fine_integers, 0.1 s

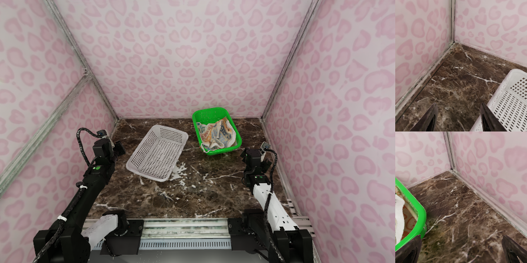R 307 -378 179, 78 -47 -42, -56 -82 -12, 97. L 343 369 232, 84 30 -45, 38 -92 10, 54. Camera -120 -61 904, 63 0 -78, -1 -100 0
30735,-37850,17923,23430,-8246,15460,9680,34328,36855,23152,-25074,-5790,-15731,5352

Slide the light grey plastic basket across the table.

30736,-37850,17925,23429,-8246,15461,9680,35976,35702,22288,-26731,-3262,-14539,4792
